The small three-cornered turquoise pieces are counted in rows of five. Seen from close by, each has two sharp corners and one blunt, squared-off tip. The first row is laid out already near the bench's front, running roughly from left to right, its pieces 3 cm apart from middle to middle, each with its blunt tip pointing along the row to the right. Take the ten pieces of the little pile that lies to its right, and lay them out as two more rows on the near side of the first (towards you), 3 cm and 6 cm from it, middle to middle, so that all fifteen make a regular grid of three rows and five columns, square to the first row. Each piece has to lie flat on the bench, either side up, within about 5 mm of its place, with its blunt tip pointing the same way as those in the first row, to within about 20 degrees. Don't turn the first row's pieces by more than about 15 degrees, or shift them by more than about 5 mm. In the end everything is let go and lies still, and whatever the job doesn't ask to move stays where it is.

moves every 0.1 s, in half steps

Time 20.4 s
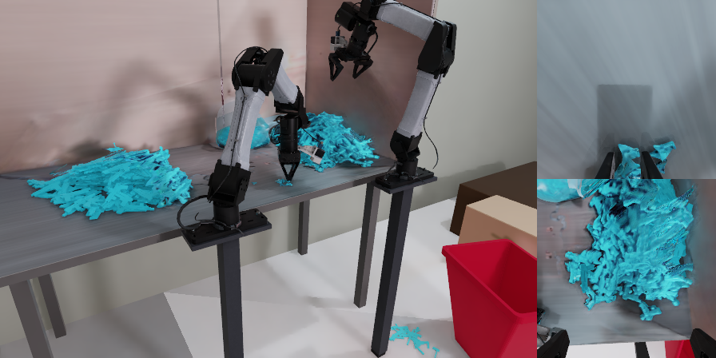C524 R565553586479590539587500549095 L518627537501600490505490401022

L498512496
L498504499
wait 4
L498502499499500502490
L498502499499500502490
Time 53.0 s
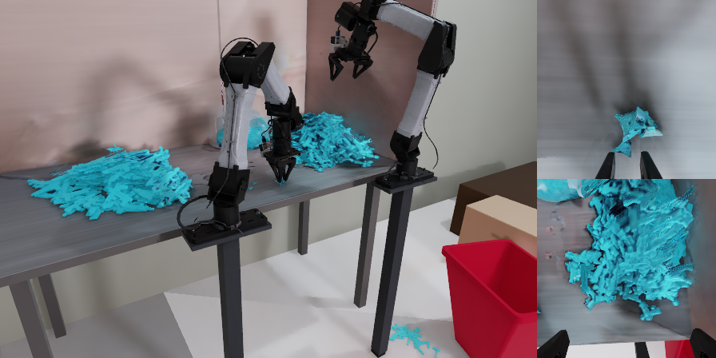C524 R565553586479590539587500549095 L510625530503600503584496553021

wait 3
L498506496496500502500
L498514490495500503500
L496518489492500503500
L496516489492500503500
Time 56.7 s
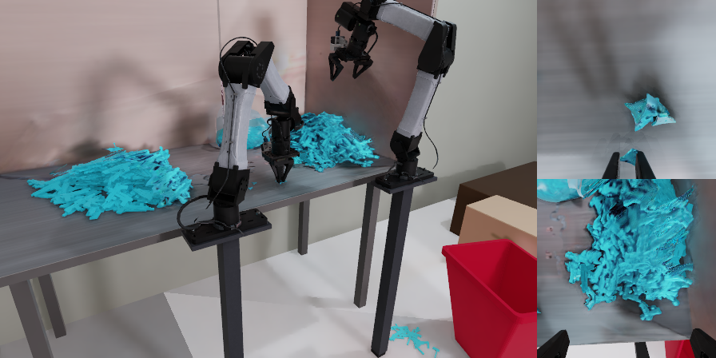C524 R565553586479590539587500549095 L508624528502600500592498540014

L436450516521614500500
L426464516522632505500
L429472518523640507500
L444480523522626505500
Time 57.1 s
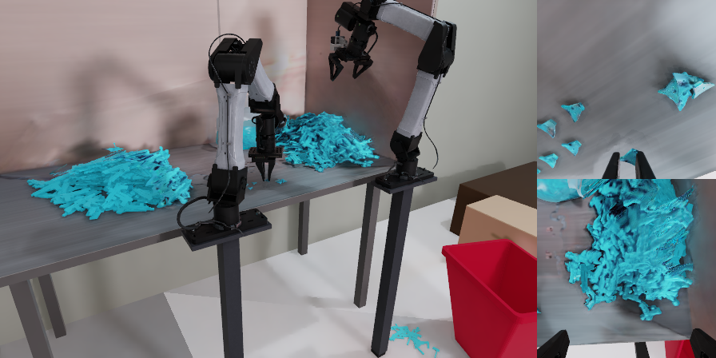C524 R565553586479590539587500549095 L497623526502600499599498485014

L455482528523608504500
L474492530517576501500
L485500527513550500500
L494502526510530501500
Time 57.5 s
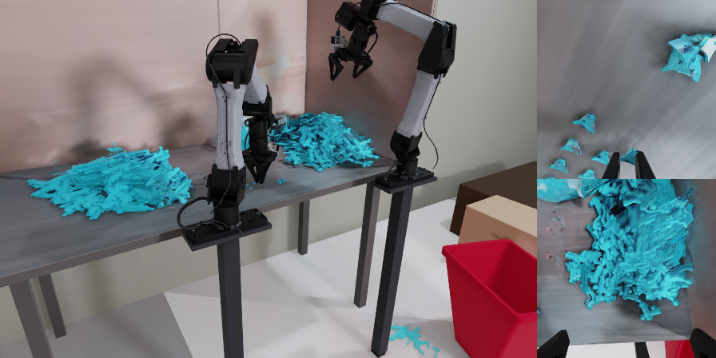C524 R565553586479590539587500549095 L493625526502600499587498451014

L493510520507516501500
L493504520507508501500
L495494522510506501500
L496486526513504498500
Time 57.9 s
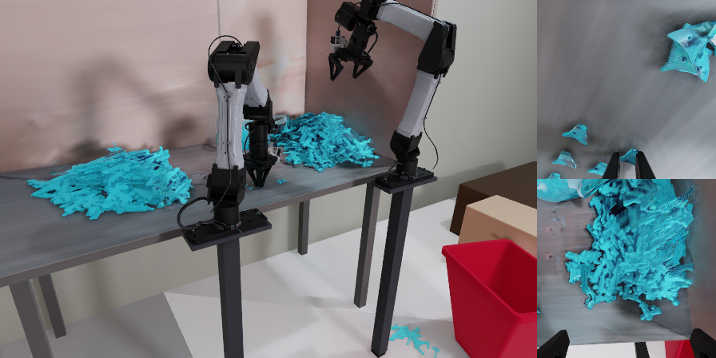C524 R565553586479590539587500549095 L493627525501600496585497448014

L495484527513502498500
L495484527513502498500
L495484527514502499500
L496484526511502499500
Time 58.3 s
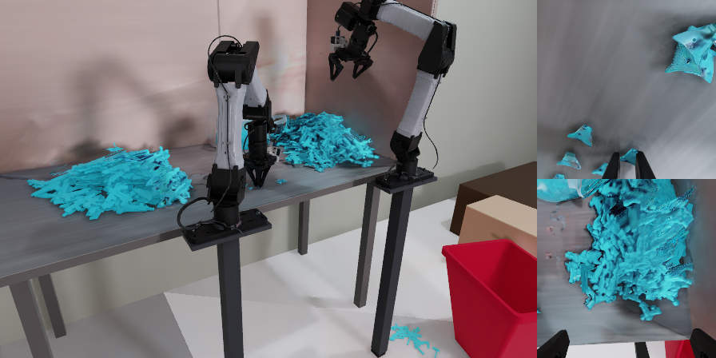C524 R565553586479590539587500549095 L492627526501600497585498447014

L499486520511502499500
L500486516508500499500
L501486514508500499500
L501490508
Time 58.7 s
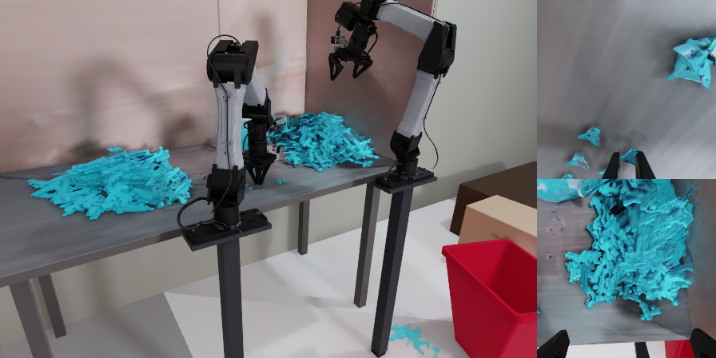C524 R565553586479590539587500549095 L492626527502600501584499446014

L500494506
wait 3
L497504500497502500500
L496510502497504500500
L496512499494504500500
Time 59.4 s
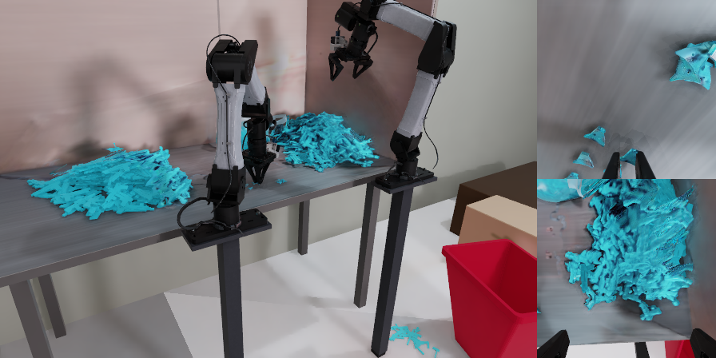C524 R565553586479590539587500549095 L492625528502600502584500446014

L498516496493504502500
L500518494493502502500
L499520492492502501500
L499518492492500501500
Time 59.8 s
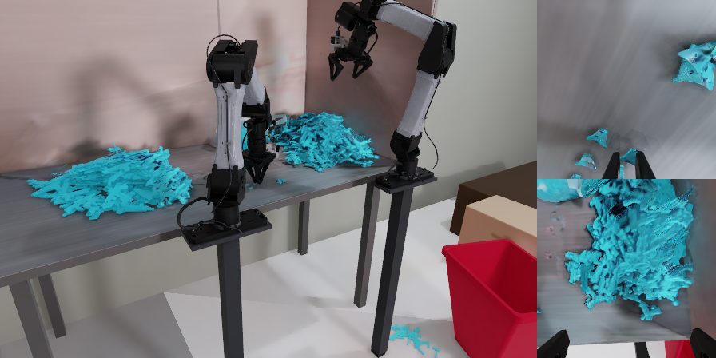C524 R565553586479590539587500549095 L492626529502600502584500445014

L499516492493500502500
L499516492493500502500
L499516492494500500500
L501514493
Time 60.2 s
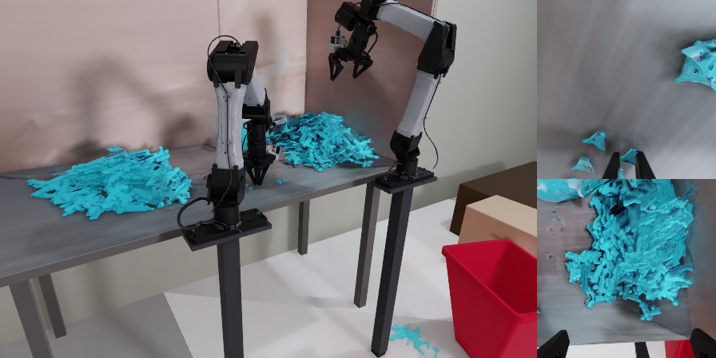C524 R565553586479590539587500549095 L492627528501600500584499445014

L501508496
L501504496
L500502497
L500502497
L500502497
L500502497
L500502497
L500502497
hold
L500502497
L500502497
hold
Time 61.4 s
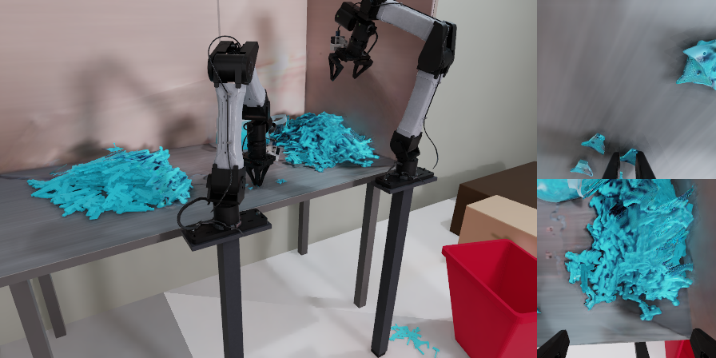C524 R565553586479590539587500549095 L492628528501600500584499445014

L500502497499500502512
L500502497499500502512
L500502497499500502507
hold
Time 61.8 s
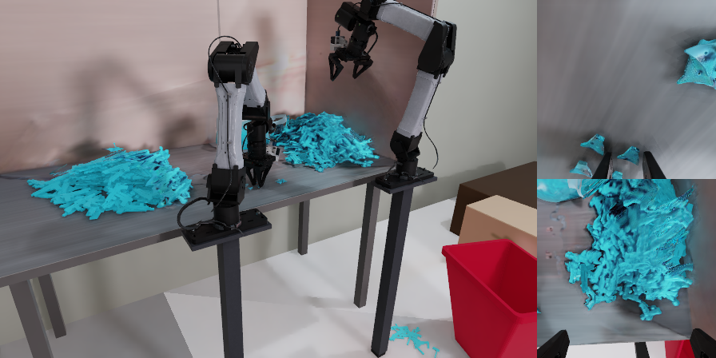C524 R565553586479590539587500549095 L492628528501600499584499445025

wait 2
L500482506507500498500
L501464514514500496500
L505448515514498496500
L508436518514494496500
L522432521510476498495
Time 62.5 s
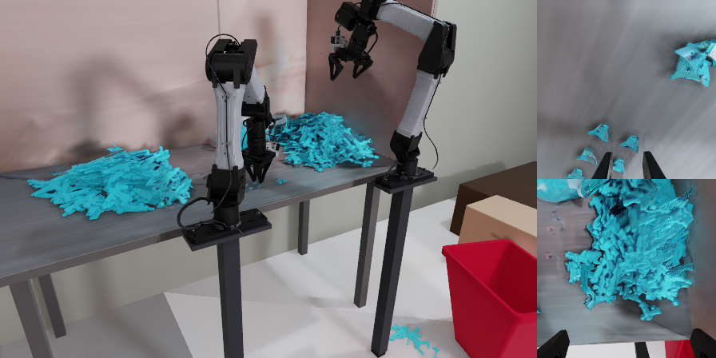C524 R565553586479590539587500549095 L492624529502600503585500447024

L533430526506458500495
L554446535502432501500
L567468539497412503500
L568494537495398506500
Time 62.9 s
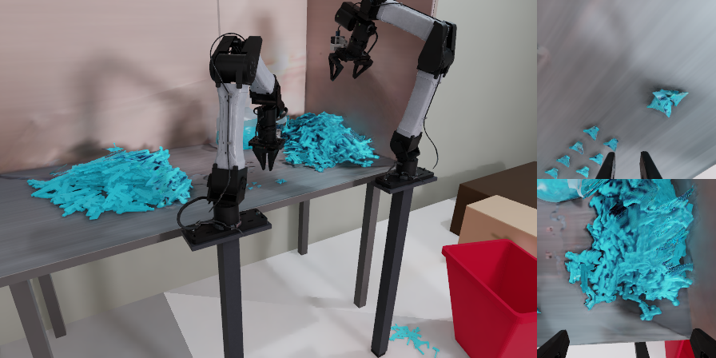C524 R565553586479590539587500549095 L501617535500600505596501472021

L565508532494390508500
L550504524496402507500
L539500525501416508500
L518506516502440507500
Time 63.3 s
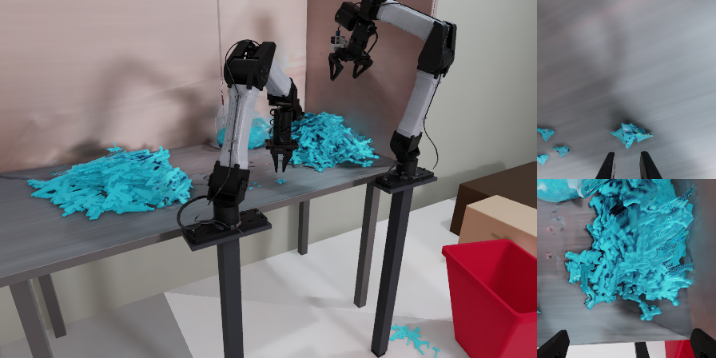C524 R565553586479590539587500549095 L509620539496600500599504515021

L509518508500462506500
L500522503500478506500
L500524503502488504500
L500516503502494504500
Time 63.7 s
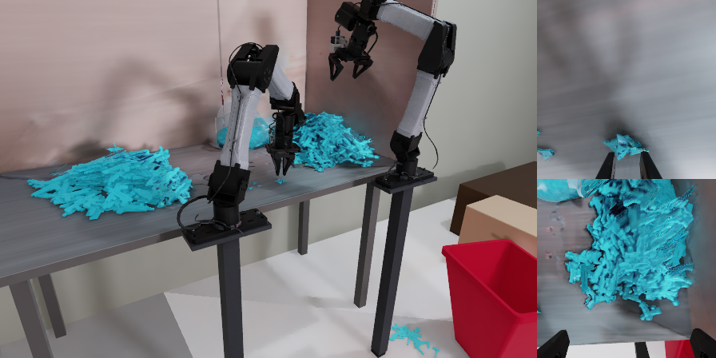C524 R565553586479590539587500549095 L509624539494600499596506527021

L500508503
L500502503
hold
hold
L503482508507498501500
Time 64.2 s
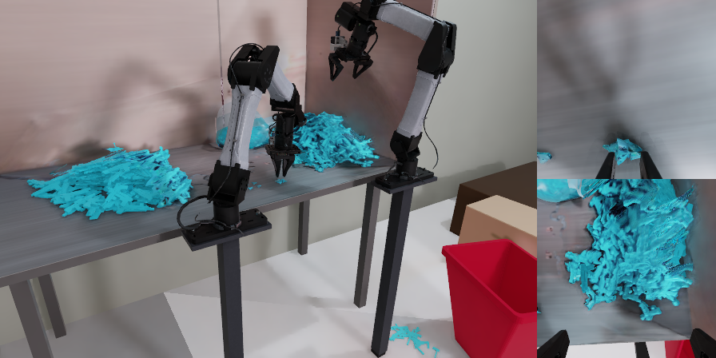C524 R565553586479590539587500549095 L509624539494600499596507527021

L505464512513498498500
L505456512514502496500
L505446512512506495500
L507442511511526493505
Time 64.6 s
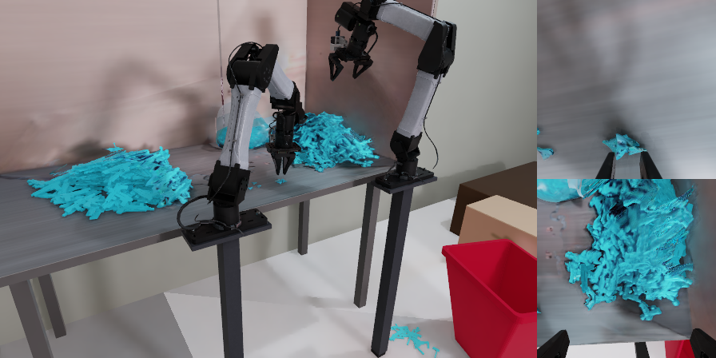C524 R565553586479590539587500549095 L510622539494600501596505527021

L508442506507546495505
L509450505507576495500
L513456506506598492500
L515462507508612491500
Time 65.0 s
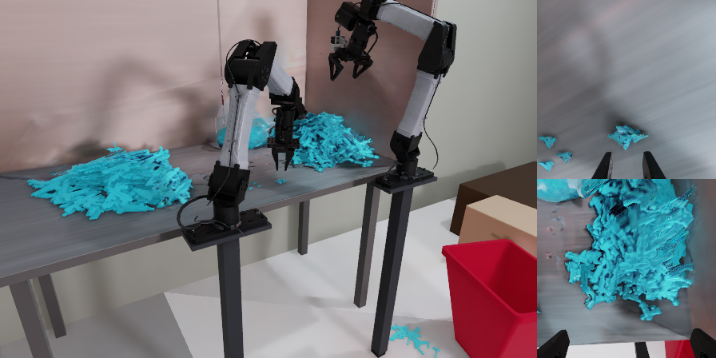C524 R565553586479590539587500549095 L510619540496600503600504494025

L516470506508618491500
L514480502506604492500
L514484502505588491500
L512502502504560493500
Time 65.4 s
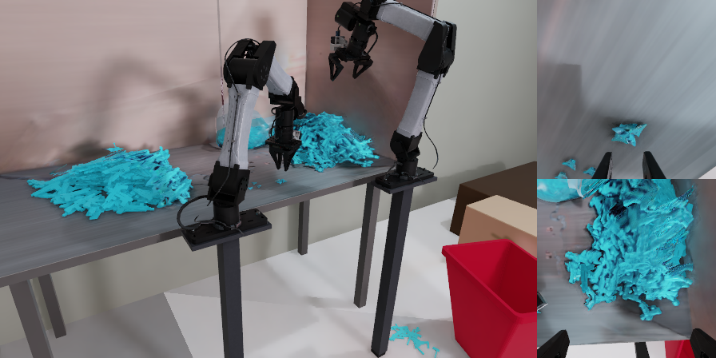C524 R565553586479590539587500549095 L512619539498600503586503450025

L509518502500540494500
L506532500497522495500
L504538498495514496500
L504532498495508496500
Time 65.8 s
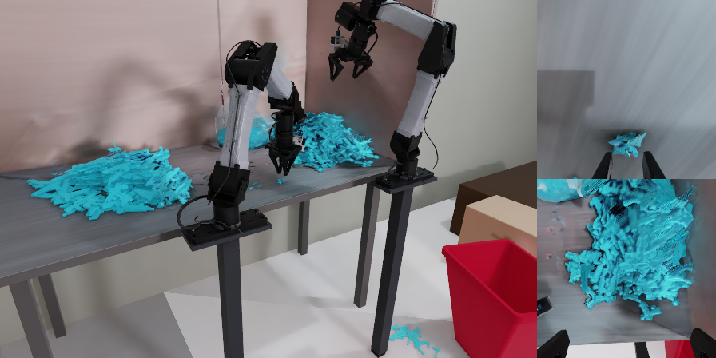C524 R565553586479590539587500549095 L512623539498600502580502440025

L506516500497506495500
L507502504500504494500
L507498504501502493500
L506498502500502494500
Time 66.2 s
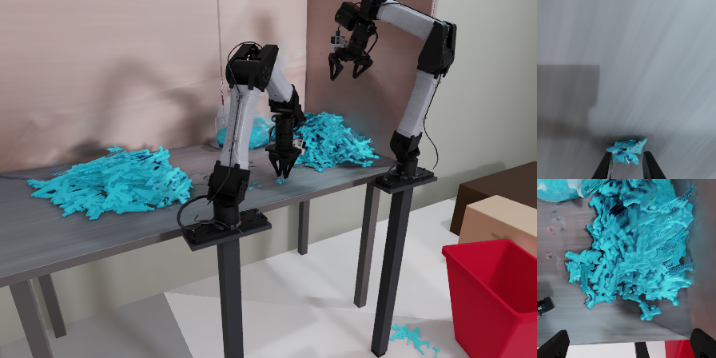C524 R565553586479590539587500549095 L512625538498600501579502439025

L506498502500502494500
L503498503
L503498503
L500498503
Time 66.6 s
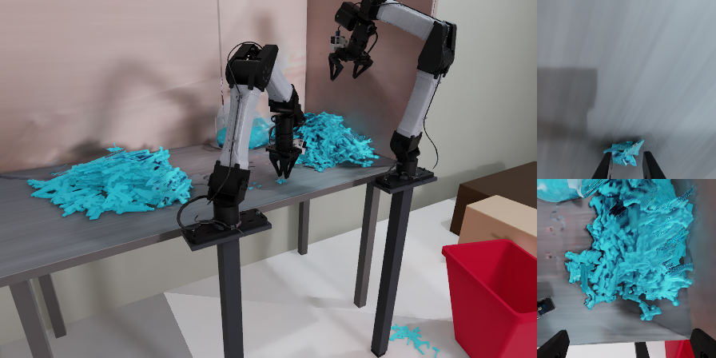C524 R565553586479590539587500549095 L513625538500600500579500439025

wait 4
L502480507505500497500
L505462512512500495500
L505458512512502495500
L505454512511506493500
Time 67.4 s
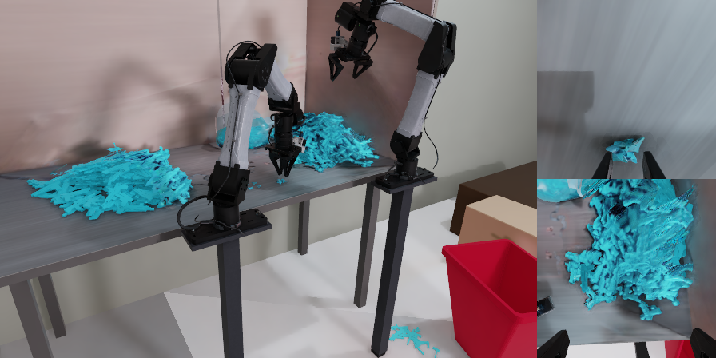C524 R565553586479590539587500549095 L513623539502600502579500438025

L499458510505520494500
L494466508498534493500
L488468508495554490500
L486476504489570488500
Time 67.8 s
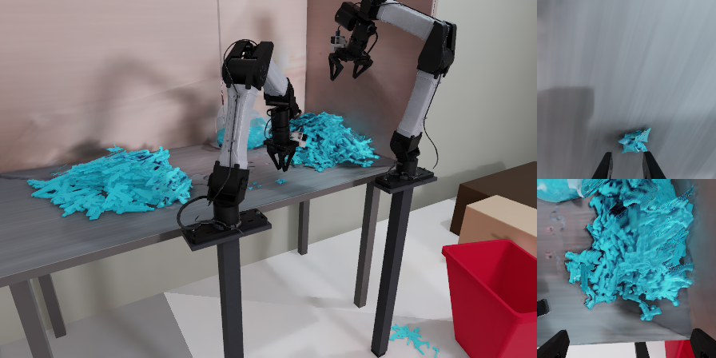C524 R565553586479590539587500549095 L511619542506600502568497427025

L487488497488568490500
L491498492487562491500
L496518483484546494500
L500528482483530499500
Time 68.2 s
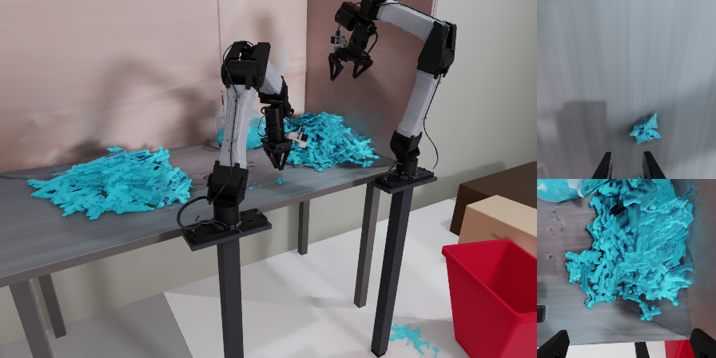C524 R565553586479590539587500549095 L509620542509599494546491412025

L501530483484518500500
L501530483486510501500
L502516488492504501500
L504506493
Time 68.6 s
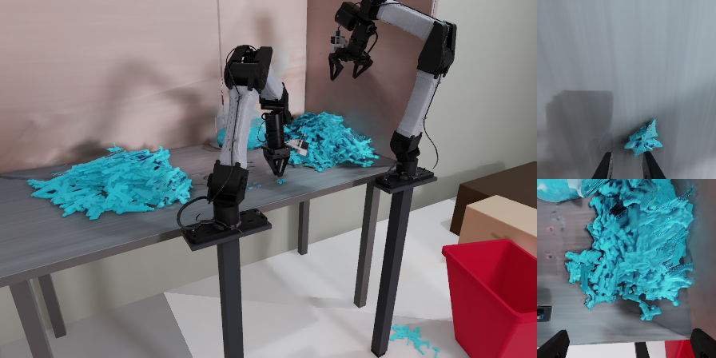C524 R565553586479590539587500549095 L509625540508599488542486410025

L504500495
L504498495
L504498495
L504498495
L504498495
L504500495
L503500497
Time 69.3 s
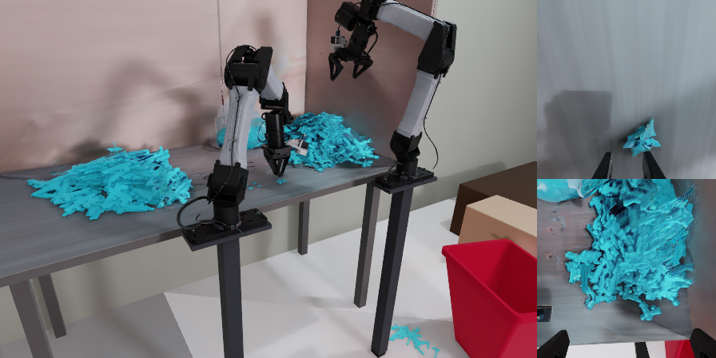C524 R565553586479590539587500549095 L509624540508599487542485410025

hold
hold
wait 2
L498506496497500500500
L498514490494500500500
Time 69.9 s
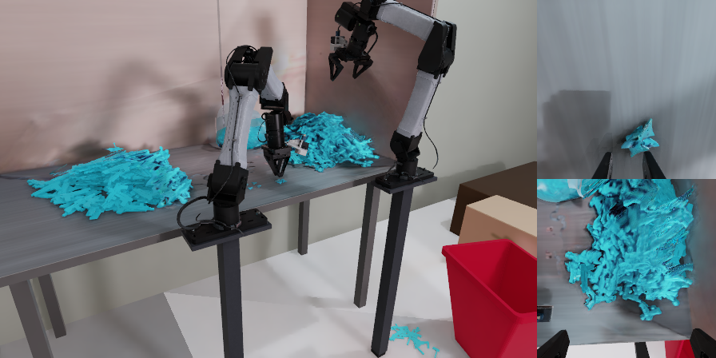C524 R565553586479590539587500549095 L509625540508599486542484410025

L496518489493500502500
L496518489493502502500
L497514492493502502500
L498508493
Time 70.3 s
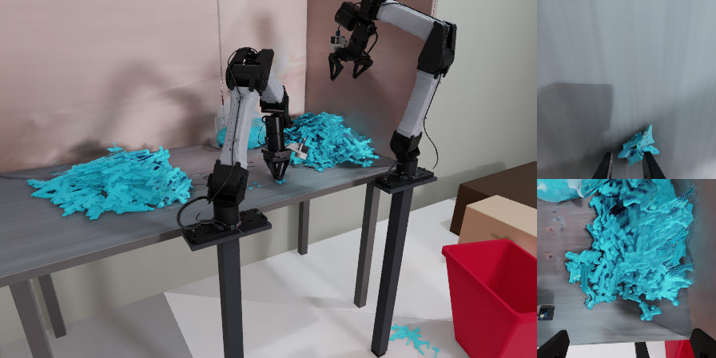C524 R565553586479590539587500549095 L509627538507598483542482411025

L498504496
hold
hold
hold
L500500497500500500488
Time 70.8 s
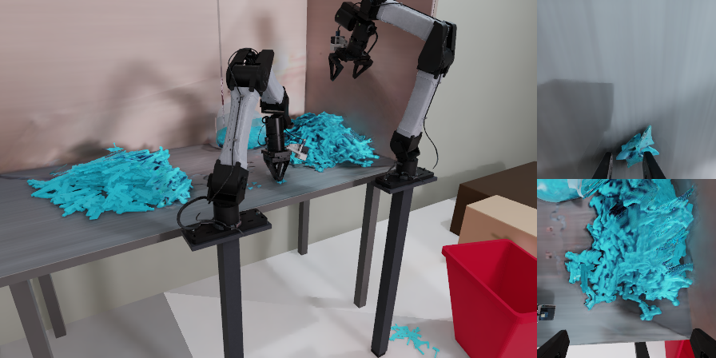C524 R565553586479590539587500549095 L509628538507598482541481411022

L500500500500500500488
L500500500500500500493
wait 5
L502484504507500498500
L505468510511500496500
L505458512515500495500
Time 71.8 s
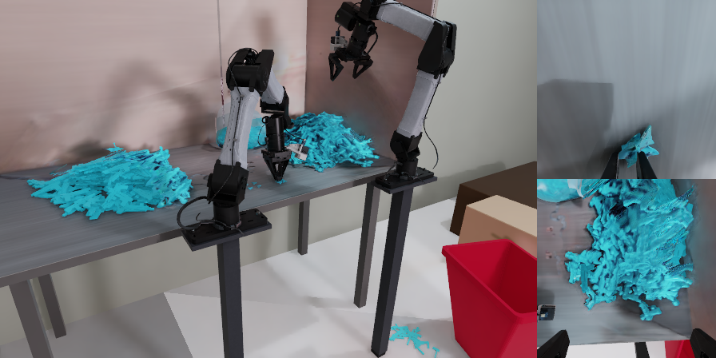C524 R565553586479590539587500549095 L509627538507598483541481411015

L505448515516500493500
L505450515516500493500
L504460511512500495500
L503472505508500497500
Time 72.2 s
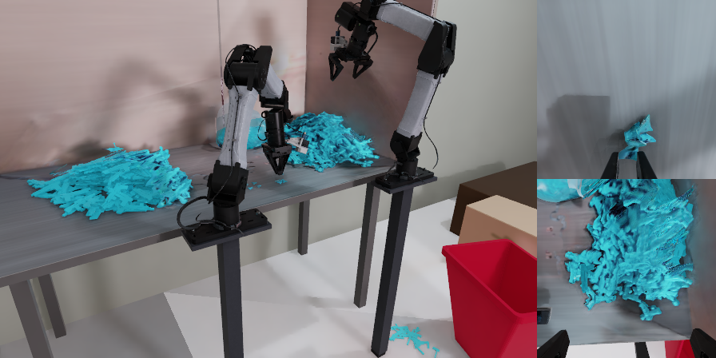C524 R565553586479590539587500549095 L509623540509599487541485410015

L502478504507500498500
L503478505507500498500
L502478507507500498500
L502478507508498497500
L502480507507498498500
L502486504
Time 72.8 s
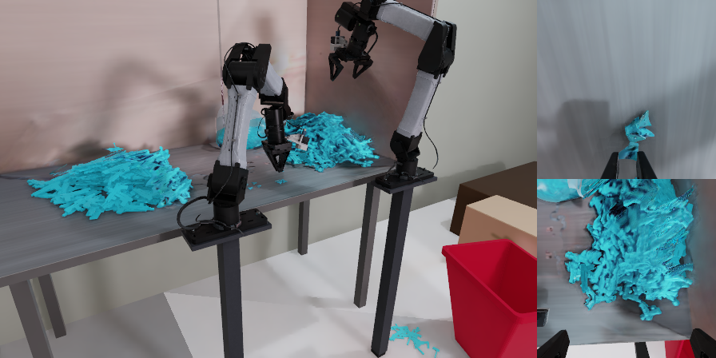C524 R565553586479590539587500549095 L510620540510599490541487410015

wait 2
L500504500
L500504500
L500504500
L500504500
L500504500
hold
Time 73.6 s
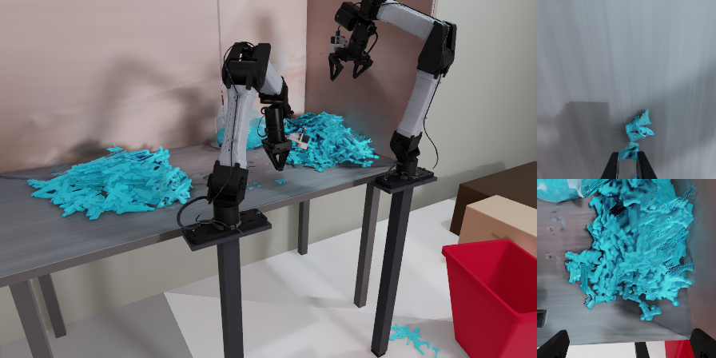C524 R565553586479590539587500549095 L510620540510599491541487410015

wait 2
L495498496
L492492494
L470486477504496501500
L448480459507492504500
L415478436513486506500
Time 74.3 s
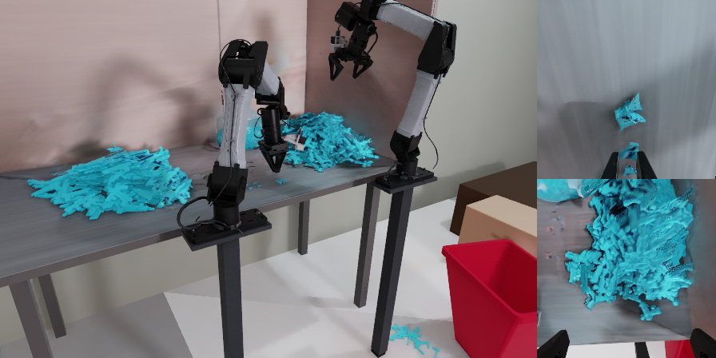C524 R565553586479590539587500549095 L505619535510599491544487411015

L395478432522482508500
L381486427526480512500
L375494428528480513500
L378500433528484513500
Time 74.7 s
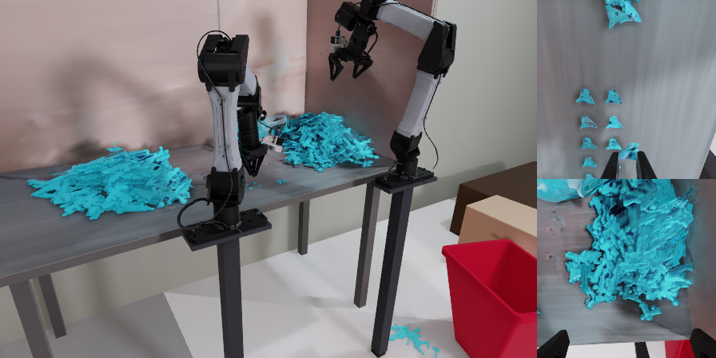C524 R565553586479590539587500549095 L486616520507600502557497418015

L381506436527486515500
L402514451521492515500
L422524462517496514500
L451536477504502511500
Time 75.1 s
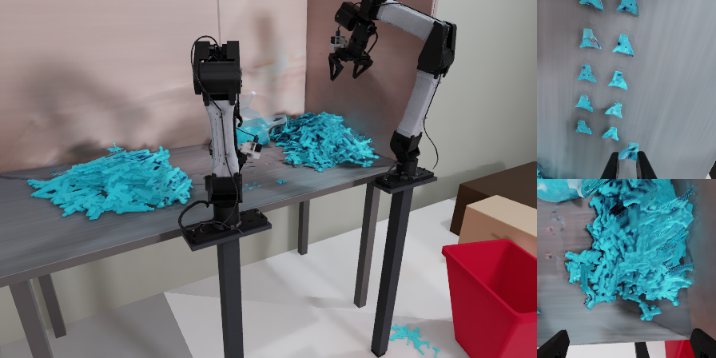C524 R565553586479590539587500549095 L472618509502599511564507424015

L472544484494506508500
L487538491489508504500
L491536489486506504500
L492524491490504502500
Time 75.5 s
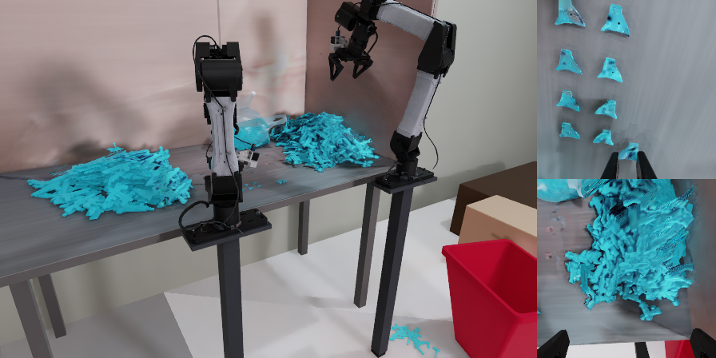C524 R565553586479590539587500549095 L470624508502600506563503423015

L492516494495504503500
L492510494497504503500
L492508494
L494508492
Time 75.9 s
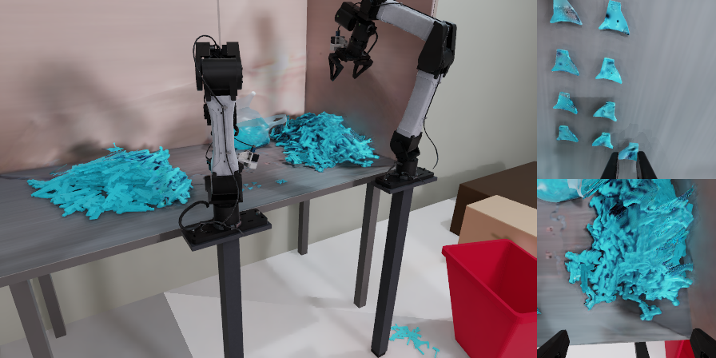C524 R565553586479590539587500549095 L470624508502600505563503422015

L494508492
L495506493
L495504496
hold
